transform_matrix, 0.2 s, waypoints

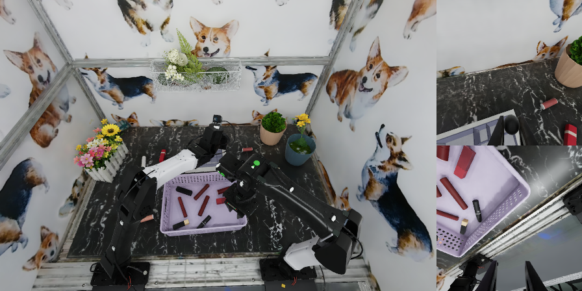R 138 -110 215, -9 17 -98, -69 -72 -7, 30. L 514 -67 198, 87 -26 -42, -27 -96 4, 16. Camera -129 -44 889, 64 -2 -77, -3 -100 0
right matrix: 0.720 -0.689 -0.087 0.138 -0.670 -0.722 0.173 -0.110 -0.182 -0.066 -0.981 0.215; gripper: 0.030
left matrix: 0.415 -0.265 0.871 0.514 -0.073 -0.963 -0.259 -0.067 0.907 0.043 -0.419 0.198; gripper: 0.016

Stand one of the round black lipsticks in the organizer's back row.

right matrix: 0.714 -0.697 -0.071 0.136 -0.684 -0.715 0.144 -0.120 -0.151 -0.055 -0.987 0.214; gripper: 0.029
left matrix: 0.566 -0.224 0.793 0.523 -0.120 -0.974 -0.189 -0.063 0.815 0.012 -0.579 0.162; gripper: 0.008
